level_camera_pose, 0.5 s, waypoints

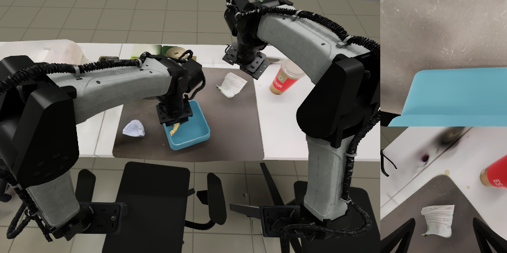R 201 457 429, 27 92 28, 75 -2 -66, 93. L -47 521 242, -1 100 -2, 96 2 29, 26. Camera 546, 1 92 40, 100 -1 0
R550614357527592528575498434093 L488630311499600498596502529026

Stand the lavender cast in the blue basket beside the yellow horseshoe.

R550614357527592528575498434094 L487612311501600502598499518035
